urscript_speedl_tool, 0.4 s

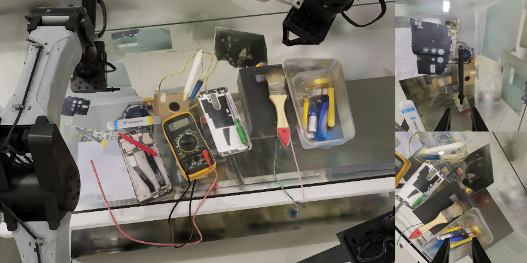R 171 527 445, -22 96 20, 48 -7 87, 28. L -221 675 442, -8 97 23, -6 -23 97, 26. Camera 740, 0 90 43, 100 0 0

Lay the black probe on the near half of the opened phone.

speedl(in_tool([0.000, 0.000, 0.000, 0.00, 0.00, 0.00]), a=5) # right
rq_move(179) # right
speedl(in_tool([0.000, -0.001, 0.003, 0.00, 0.00, 0.00]), a=5) # left
rq_move(185) # left
